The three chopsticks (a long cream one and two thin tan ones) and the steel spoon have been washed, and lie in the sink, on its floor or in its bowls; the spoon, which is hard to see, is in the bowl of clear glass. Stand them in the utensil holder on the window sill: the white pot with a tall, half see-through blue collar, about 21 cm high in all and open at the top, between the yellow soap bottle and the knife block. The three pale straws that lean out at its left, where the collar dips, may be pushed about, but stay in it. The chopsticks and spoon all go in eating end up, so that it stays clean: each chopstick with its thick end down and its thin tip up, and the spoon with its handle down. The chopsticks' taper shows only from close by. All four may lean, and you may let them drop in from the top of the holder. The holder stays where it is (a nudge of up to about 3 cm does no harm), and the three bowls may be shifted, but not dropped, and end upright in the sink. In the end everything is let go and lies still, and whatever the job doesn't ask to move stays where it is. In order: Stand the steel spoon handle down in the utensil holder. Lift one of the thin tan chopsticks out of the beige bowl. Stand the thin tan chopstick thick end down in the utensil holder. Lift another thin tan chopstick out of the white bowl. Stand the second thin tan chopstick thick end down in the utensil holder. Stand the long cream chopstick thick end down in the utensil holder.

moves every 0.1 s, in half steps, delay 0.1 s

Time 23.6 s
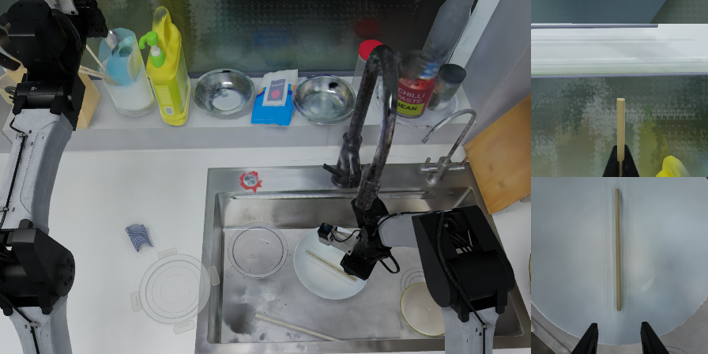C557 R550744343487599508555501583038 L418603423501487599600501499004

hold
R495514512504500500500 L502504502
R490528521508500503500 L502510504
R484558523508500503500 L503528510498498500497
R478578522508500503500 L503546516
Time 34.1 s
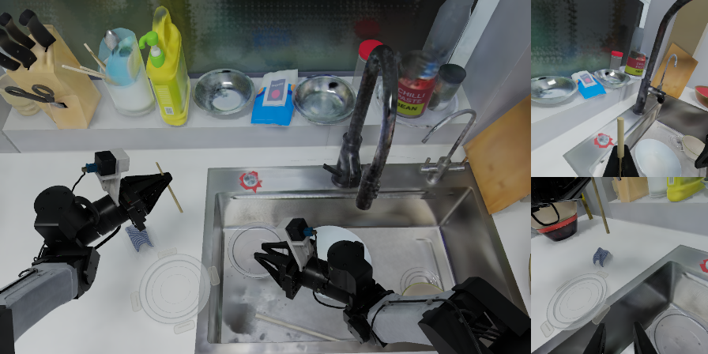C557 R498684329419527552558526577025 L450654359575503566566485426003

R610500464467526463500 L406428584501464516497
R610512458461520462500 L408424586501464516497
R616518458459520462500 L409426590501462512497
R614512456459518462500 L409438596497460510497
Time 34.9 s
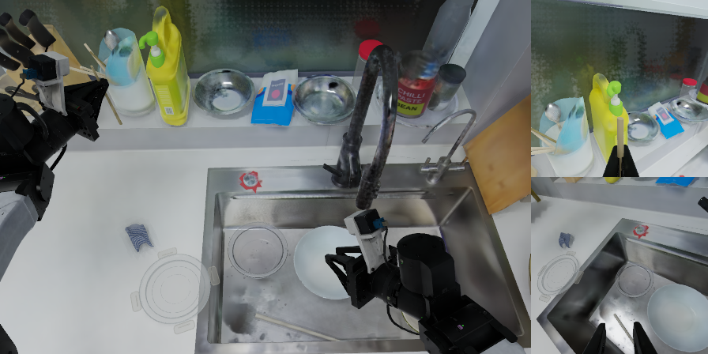C557 R528669321442554561580525555025 L426626389547502588588500453003

R652466466454536456500 L426448608504456522497
R656460462452536455500 L432454608505456529497
R658454462449536459500 L446462604504456524497
R654456460447534461500 L455466600504454520497
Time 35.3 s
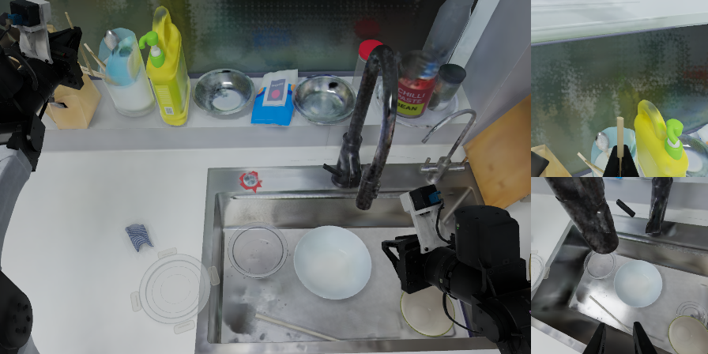C557 R552656321467571562594516531025 L415613407527498596596513474003

R642458463449530467500 L482476589504456498497
R628458465454526472500 L497482578506458478497
R603468471464520479500 L507498555505468466497
R584474478471516483500 L509502537506478460497
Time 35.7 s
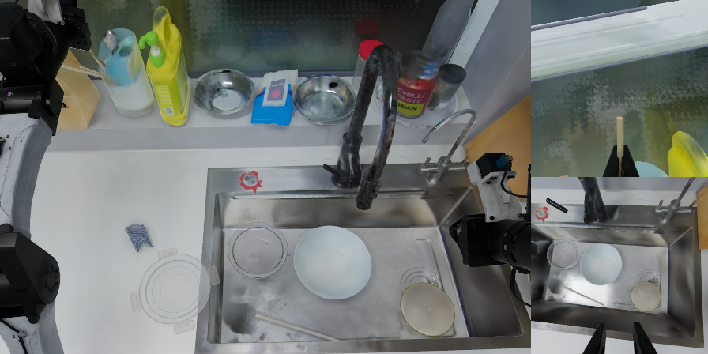C557 R575644321490584554599506508025 L415606421508491599599516494003

R558484485481510490500 L504508520503488468497
R539486495489508493500 L501504512502494478497
R520496496490504497500 L499500506501498486497
R512500497492500497500 L500498504503498492497
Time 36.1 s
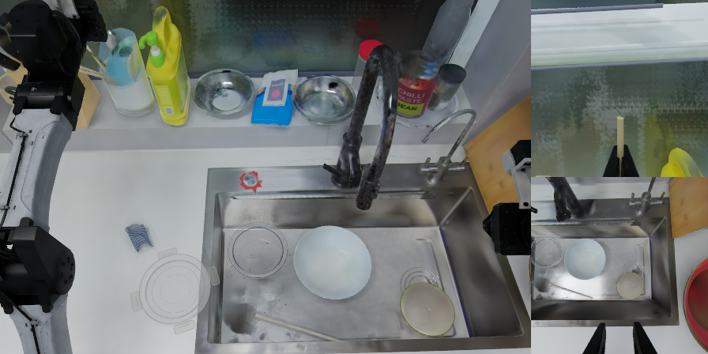C557 R584640321498587549600502501025 L417607424500490600600504500003

R508504497494500499500 L502502504501500494497
R508504497 L502504504
R506504497 L502504504
R506504497 L504504504
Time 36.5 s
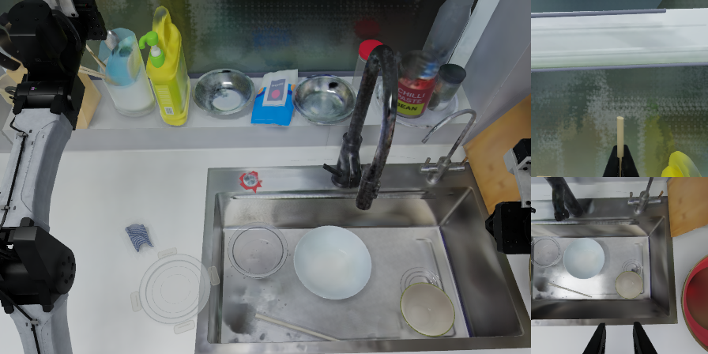C557 R584639320499588548600501500025 L416606424499489599600503501003

R504502498 L502506504
L502506502
hold
hold
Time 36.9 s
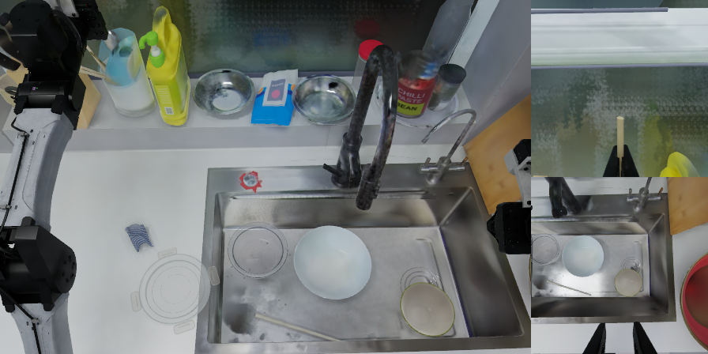C557 R585640320499589546600501501025 L416607425500489599600501501003

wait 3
L502512504
L503522508502500500497
L504552518498500500497
L506576527494498499497
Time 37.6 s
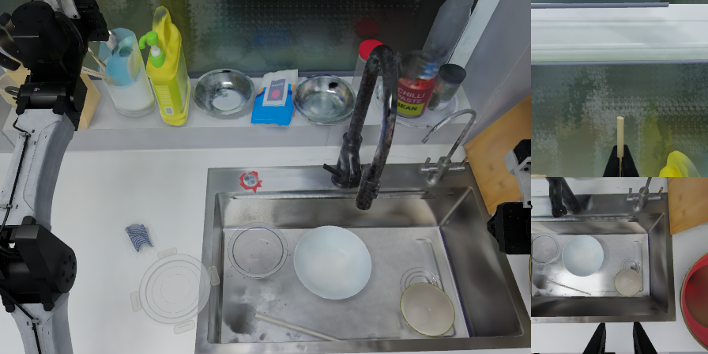C557 R585640320499589546600501501025 L417610426500491600600501500003

L506576527494498499497
L504574524494498499497
L500554518496498500497
L497532512498498500497
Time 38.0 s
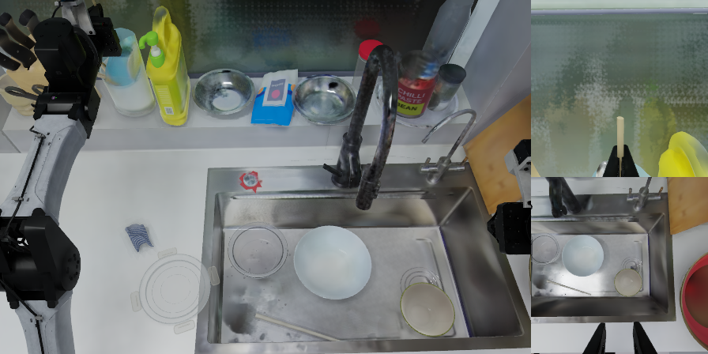C557 R585640320499589546600501501025 L418623430500497600600500500003

L495510506502498500525
L498502502502498500525
L496500502502498500518
L496502502
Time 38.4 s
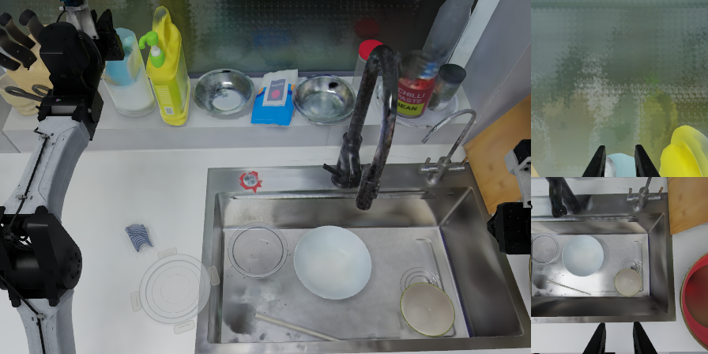C557 R585640320499589546600501501025 L418624430500497600600500501027

hold
hold
L503494484498502504500
L509488465495506506500
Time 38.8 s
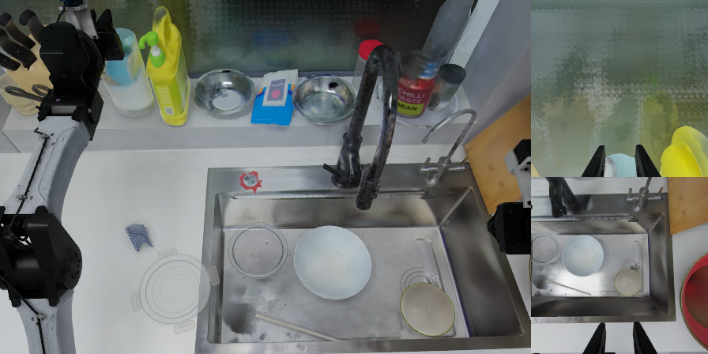C557 R585640320499589546600501501025 L418624430499497600600500501027

L525484424485514513500
L539446381482520520500
L568438348471538533500
L591452334464552541500
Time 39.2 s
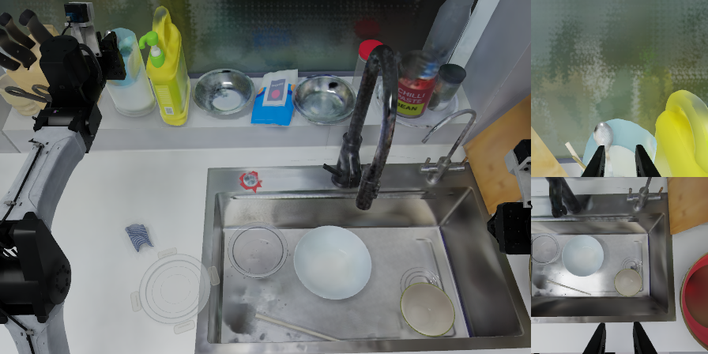C557 R585640320499589546600501501025 L420630421503510599600504496027

L609496341458560544500
L614546354452562544500
L614588372452558542500
L609608379454554540500
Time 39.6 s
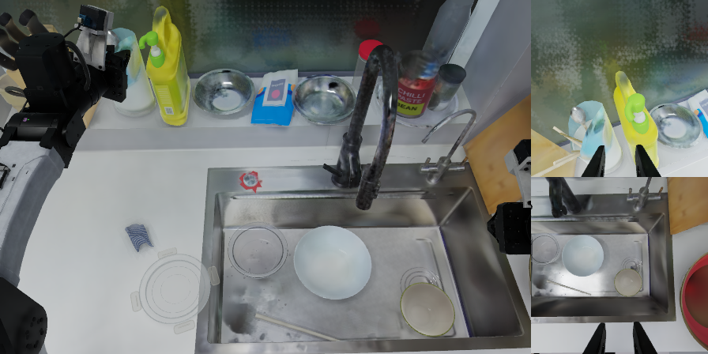C557 R585640320499589546600501501025 L435625399524528593593520470027

L603612381461550537500
L597600382467546535500
L593594386471546533505
L590592392473546532505
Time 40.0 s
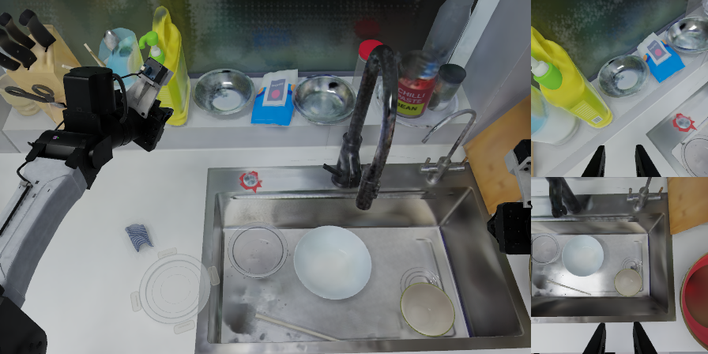C557 R585640320499589546600501501025 L453647384537554576579525444028

L586598393471546531500
L582602395469548531500
L580604397469548531500
L577614401467548531500
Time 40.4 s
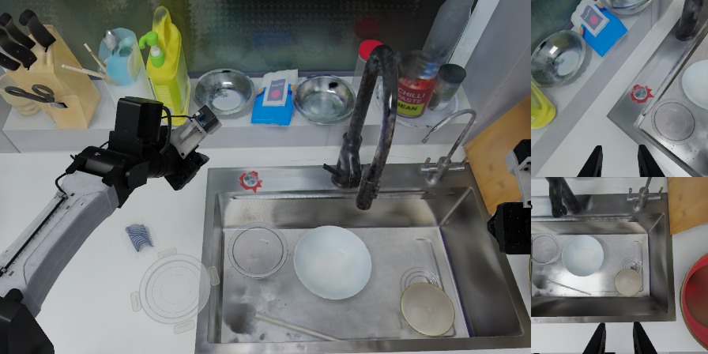C557 R585640320499589546600501501025 L468663369543570557559526424032

L575634400465546531500
L572642398463544533500
L566640398465544531505
L563632401467542529505
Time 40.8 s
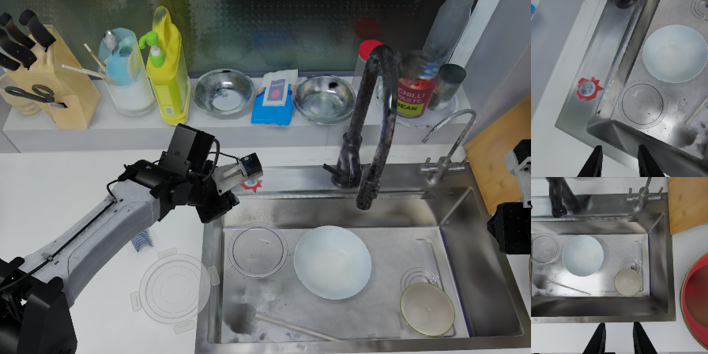C557 R585640320499589546600501501025 L485685354543585532533518407034

L557632399467542529500
L554634396467542529500
L550634392467546531500
L548630394469548531500
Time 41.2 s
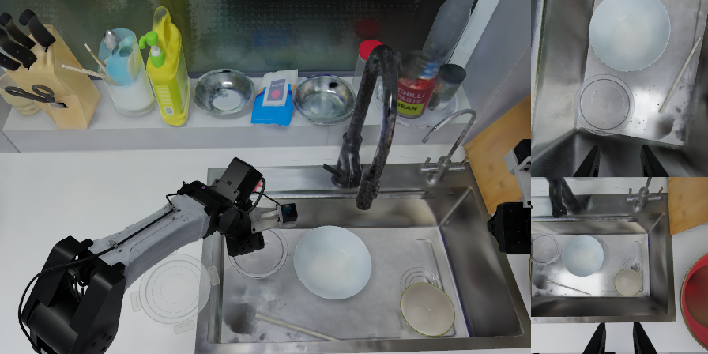C557 R585640320499589546600501501025 L495705341536593512513508401036

L549622398469552531500
L551616404471552530500
L544608414474548526505
L534602419476544524505
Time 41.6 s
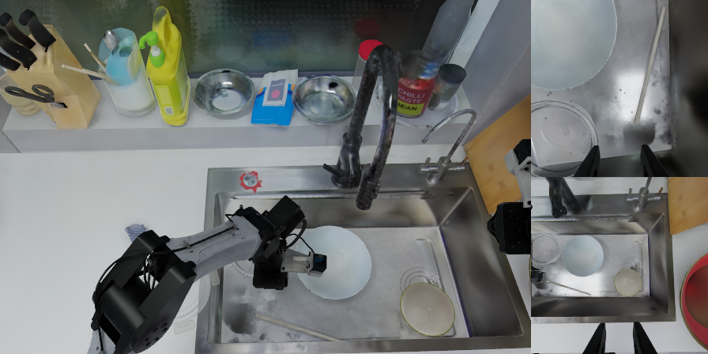C557 R585640320499589546600501501025 L507727327522597492487495401037

L518584437480532518500
L510568453485522513500
L497542466487512509500
L492524473489506507500
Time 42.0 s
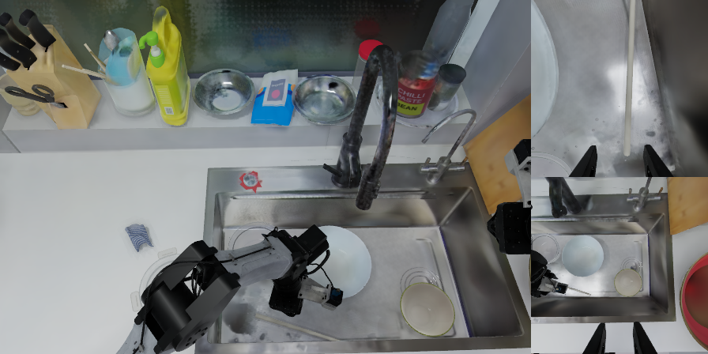C557 R585640320499589546600501501025 L513743318513598483472487405041

L490508483491504505500
L493498485492504503500
L493496485492502503500
L491496485492502503500
